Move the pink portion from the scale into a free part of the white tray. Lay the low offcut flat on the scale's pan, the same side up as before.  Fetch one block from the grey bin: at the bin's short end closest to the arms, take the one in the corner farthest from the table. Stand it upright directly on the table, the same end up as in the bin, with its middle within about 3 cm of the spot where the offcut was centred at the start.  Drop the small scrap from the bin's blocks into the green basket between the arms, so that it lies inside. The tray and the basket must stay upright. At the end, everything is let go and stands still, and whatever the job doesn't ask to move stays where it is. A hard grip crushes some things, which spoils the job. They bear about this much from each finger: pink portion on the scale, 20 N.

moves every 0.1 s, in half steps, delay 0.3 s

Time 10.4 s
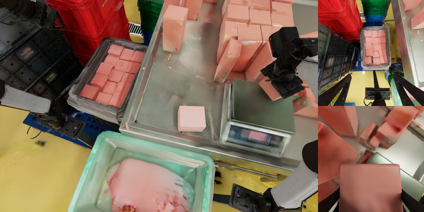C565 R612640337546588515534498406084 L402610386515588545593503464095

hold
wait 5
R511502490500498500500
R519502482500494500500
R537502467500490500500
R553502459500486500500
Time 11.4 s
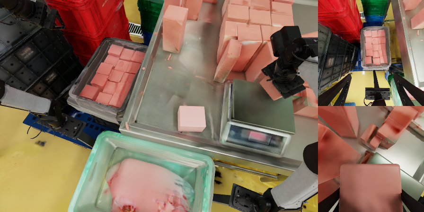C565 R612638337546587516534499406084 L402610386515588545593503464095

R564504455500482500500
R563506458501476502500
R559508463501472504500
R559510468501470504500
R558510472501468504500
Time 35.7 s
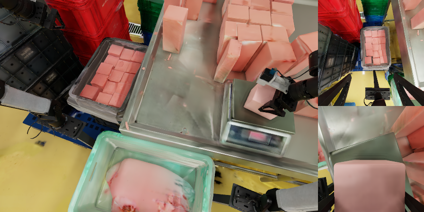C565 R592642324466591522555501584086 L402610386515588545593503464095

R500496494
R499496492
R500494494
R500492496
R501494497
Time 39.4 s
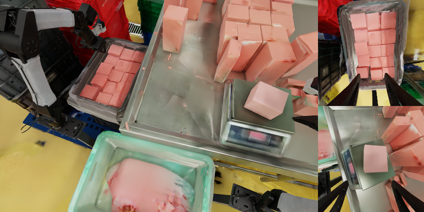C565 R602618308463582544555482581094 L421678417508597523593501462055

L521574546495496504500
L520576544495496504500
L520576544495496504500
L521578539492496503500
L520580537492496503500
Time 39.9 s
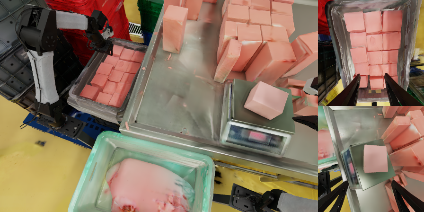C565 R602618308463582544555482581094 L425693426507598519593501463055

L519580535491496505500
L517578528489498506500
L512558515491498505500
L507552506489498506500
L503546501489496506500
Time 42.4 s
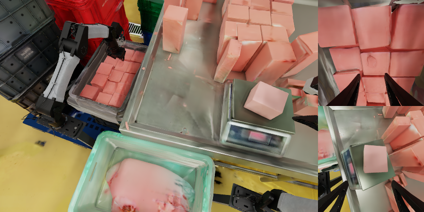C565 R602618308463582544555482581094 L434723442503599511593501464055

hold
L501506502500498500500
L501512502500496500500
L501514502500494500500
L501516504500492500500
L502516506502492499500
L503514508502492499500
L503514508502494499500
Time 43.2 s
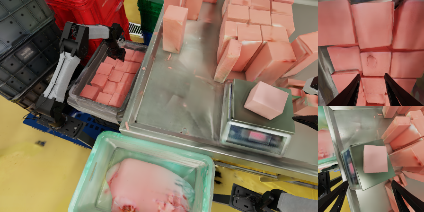C565 R602618308463582544555482581094 L434725441502600510594501466055

L503516508504494499500
L503514508504494499500
L503516508504494499500
L503520508502494499500
L503520508
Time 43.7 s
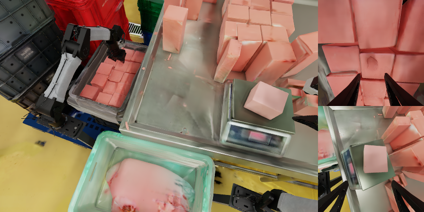C565 R602618308463582544555482581094 L433728441501600509595501470055

L503518508
L503514508504496499500
L503512509
L505514509
L505518509
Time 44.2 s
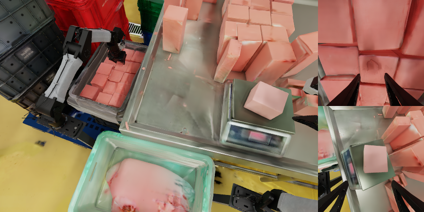C565 R602618308463582544555482581094 L433732441501600508596501473055

L505516509
L504514511
L505514513
L504516511
L503522509
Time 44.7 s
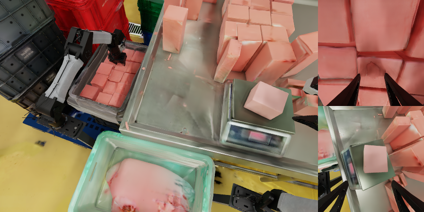C565 R602618308463582544555482581094 L433735441501600508597501474055

L500500500500500500500
hold
hold
hold
L501508502
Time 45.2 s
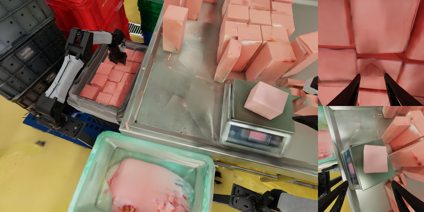C565 R602618308463582544555482581094 L434735442501600509597501474055

L501514502
L501516502
L501516502500500500460
L501516502502500499460
L496516501501500502479
L496516500501500502485
L496516500501500502486
L496516500501500502486
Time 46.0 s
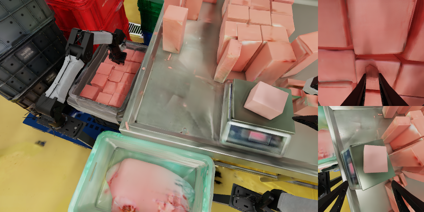C565 R602618308463582544555482581094 L435735442502600509596501474029

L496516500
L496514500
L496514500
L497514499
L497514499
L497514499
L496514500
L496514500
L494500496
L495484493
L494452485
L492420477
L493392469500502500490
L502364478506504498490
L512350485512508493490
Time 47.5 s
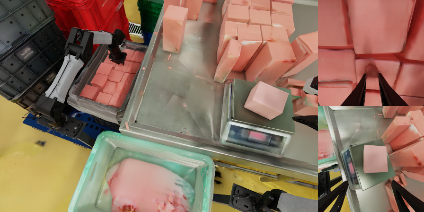C565 R602618308463582544555482581094 L434735440501600509597501474029

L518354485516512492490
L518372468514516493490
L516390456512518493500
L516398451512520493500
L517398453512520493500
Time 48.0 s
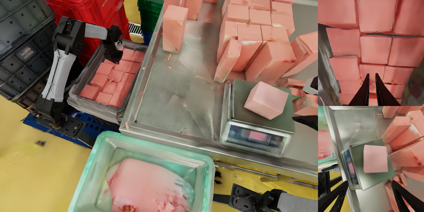C565 R602618308463582544555482581094 L432719431500600507596502472015

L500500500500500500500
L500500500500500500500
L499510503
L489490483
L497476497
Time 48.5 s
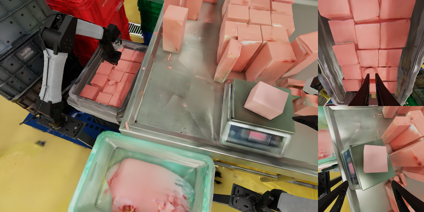C565 R602618308463582544555482581094 L433711422501600509594503465015

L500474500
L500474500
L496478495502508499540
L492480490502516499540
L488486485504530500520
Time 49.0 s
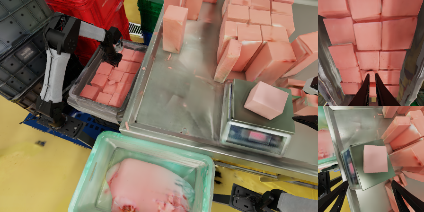C565 R602618308463582544555482581094 L433714421499600507594503465015

L487486488508540499500
L488486491512548498500
L489486498515552499500
L489488500516556496500
L490490502518556496500
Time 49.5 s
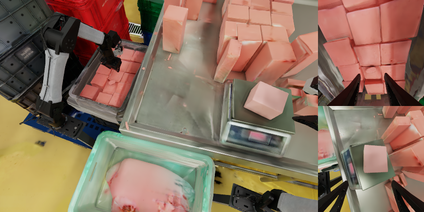C565 R602618308463582544555482581094 L430716415498600504589504454054

L490490502518558496500
L492490503518558496500
L495490504518558496500
L496488506517556494500
L500484513515544494500
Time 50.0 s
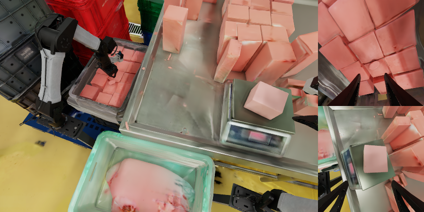C565 R602618308463582544555482581094 L425720408499600507570506429054

L503484514514538493500
L507484512514534493500
L505484507512532491500
L505484507510530492500
L505484509511530490500
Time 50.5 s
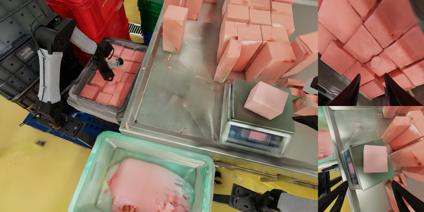C565 R602618308463582544555482581094 L421722405500599511549509414054

L507484508511530490500
L510484509509524490500
L514480514509516490500
L515478518507512491500
L514478514507508491500
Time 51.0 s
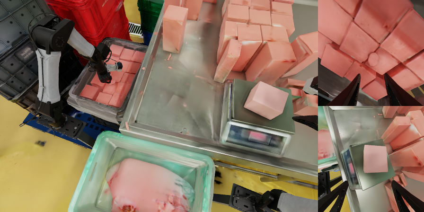C565 R602618308463582544555482581094 L419723403502599513535511407054

L513480512505506492500
L513480512505504492500
L511482513504504492500
L507490508502502495500
L503496503
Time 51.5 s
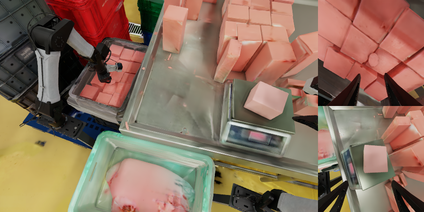C565 R602618308463582544555482581094 L420723404504599514531512406054

hold
hold
hold
hold
L503506501502498499495
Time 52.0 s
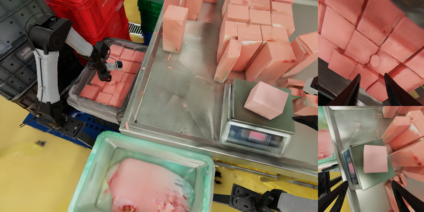C565 R602618308463582544555482581094 L421721405507599516530513406054

L503512501502498499495
L504518500501496497500
L503522497
L501528491499494498500
L500534487497494499500
L500540483497492499500
L499544481496492500500
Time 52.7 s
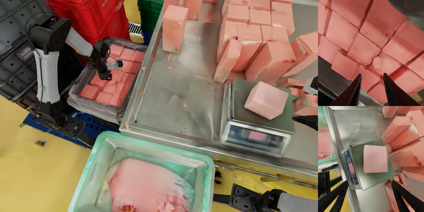C565 R602618308463582544555482581094 L422720407509598519530515406050

L499546479495492498500
L500544483495492498500
L502544482495492498500
L499542481496492500500
L499542481496494500500
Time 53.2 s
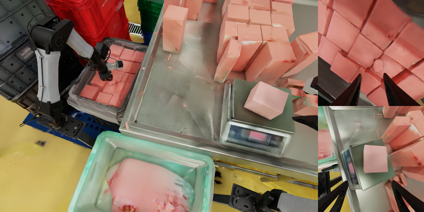C565 R602618308463582544555482581094 L422723408510597521533517407050

L499542481494494500500
L499544479494494500500
L499540479494494500500
L500538483496496500500
L500540483496496500500
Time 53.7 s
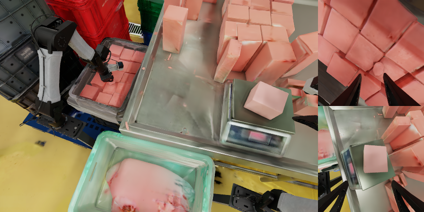C565 R602618308463582544555482581094 L422726408511597522535517408050

L499542481494496500500
L499544479494496500500
L499542481494496500500
L501538485494496502500
L501538487494496502500
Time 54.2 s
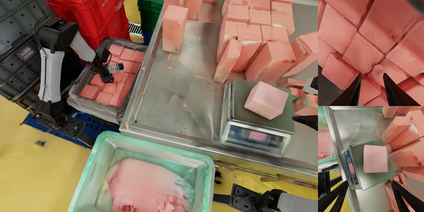C565 R602618308463582544555482581094 L422730407511597522536517408050

L500538489
L499536492
L498538490
L500538489
L500538489
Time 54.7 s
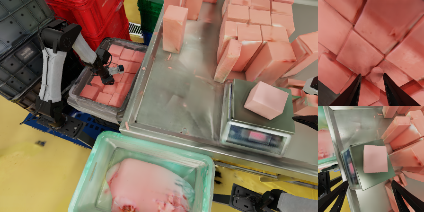C565 R602618308463582544555482581094 L422733407511597521537516408050

L498538490
L498538490
L498540490
L500500500500500500500
hold
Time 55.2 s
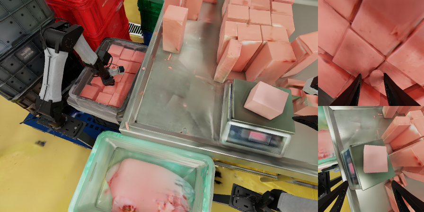C565 R602618308463582544555482581094 L422735407511597521537516408050

hold
L504502499
L504508499
L504514500
L503518501
L503518501500500500464
L503518503500500500464
L503518501500500500482
L500520496498500501485
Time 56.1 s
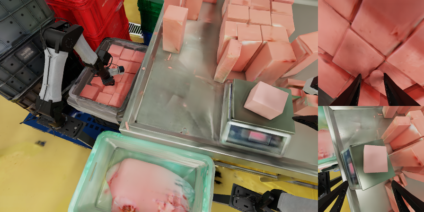C565 R602618308463582544555482581094 L422735407511597521537516408041

L498520490496500501486
L498522488496500501486
L496520489
L497518491
L497516491
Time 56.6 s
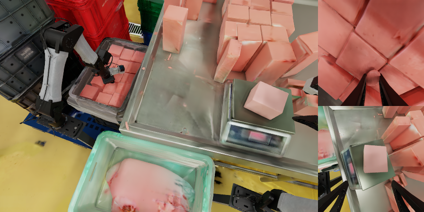C565 R602618308463582544555482581094 L423735408512597523537517409029

L497516491
L497516491
L497516491
L496516489
L496516489
L496500489
L496484489
L493452488
L493420486
L497388480496502501490
L506368483
L510380469495504498490
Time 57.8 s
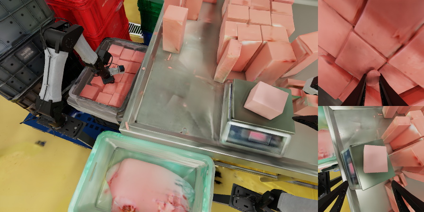C565 R602618308463582544555482581094 L423734407512597521537516408029

L507400450491504499490
L507418433487504499490
L508424424485504499490
L510422428487502499490
L514420433489502498490
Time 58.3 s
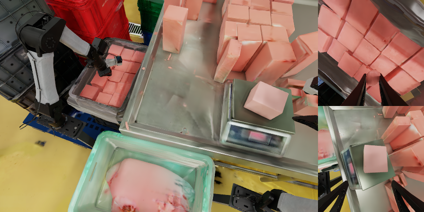C565 R602618308463582544555482581094 L424712405514596523535517408029

L512420434489500498490
L511422430488500496490
L509424426486500497490
L508426424487500499490
L510428424487500499490
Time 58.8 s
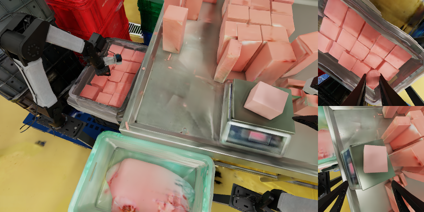C565 R602618308463582544555482581094 L428697396516597518531513406029

L510430422487500499490
L509432420487500499490
L508434418489502500490
L510436417489502500490
L509438416489502500490
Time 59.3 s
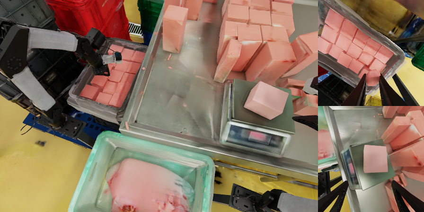C565 R602618308463582544555482581094 L432683385519597514528508404029

L509442416489500500490
L511444415489500500490
L511448415492502501490
L514450416494502500490
L514452416496502500490
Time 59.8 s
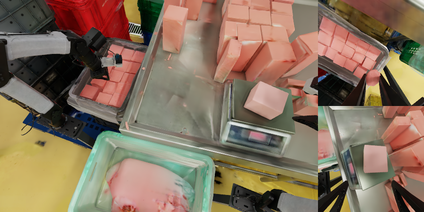C565 R602618308463582544555482581094 L437672371521597509522504403029

L513456419496500500490
L513460419496498501490
L511466419499498503490
L512470421501498502490
L511472426501498502490
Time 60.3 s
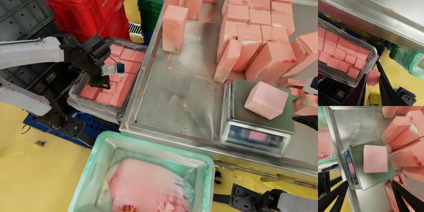C565 R602618308463582544555482581094 L442665353522598503514500401029

L512476428503498501490
L512478429503496501490
L514478429504496500490
L518476432504496499490
L519478431506496498490
